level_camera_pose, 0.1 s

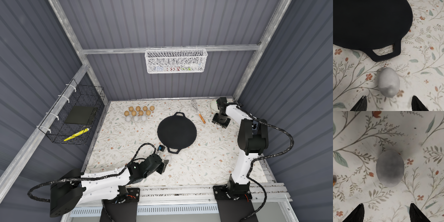R 362 819 553, 13 98 18, 83 -1 -56, 55. L -30 805 302, 50 65 58, 82 -14 -56, 55. Camera 890, -1 77 64, 100 2 0
R590705388513598518583499444055 L493701325550565558582486444055

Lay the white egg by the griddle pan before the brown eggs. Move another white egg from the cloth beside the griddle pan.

R593704392511597521584503445055 L491703323548566558583487446055
